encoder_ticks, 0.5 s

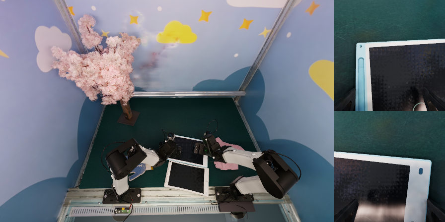R joints 31 81 26 -4 8 36, 265 -174 25, 52 14 -84, -9 -97 -21, 95. L joints -52 104 35 24 -16 -27, 283 20 21, 65 -38 -66, -38 -91 15, 95. Camera -128 76 900, 63 -2 -77, -2 -100 1
2403,2969,2348,2006,2141,2463,95,1455,3228,2452,2324,1865,1746,95

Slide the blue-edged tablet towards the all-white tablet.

2384,2914,2311,2033,2036,2404,95,1378,3219,2458,2307,1860,1658,95
